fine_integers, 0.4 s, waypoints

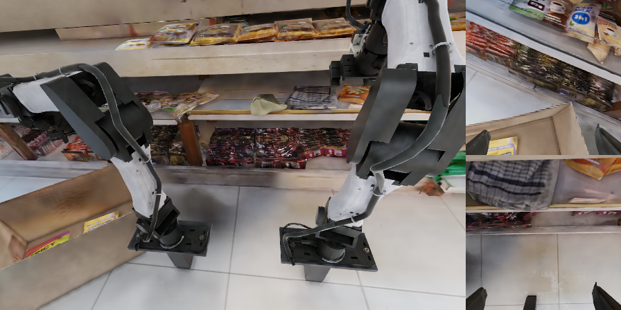R 278 -263 486, 48 -2 -88, -3 -100 1, 92. L 221 510 409, 73 22 -64, 37 -92 11, 91. Camera -264 -36 736, 74 14 -66, 12 -99 -7
27805,-26254,48639,30318,-425,7702,9171,22136,50957,40947,-27289,-5998,-12973,9075

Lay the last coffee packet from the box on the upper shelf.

27817,-26242,48644,30319,-424,7710,9180,15078,53888,25453,-28435,-7197,-9510,9180
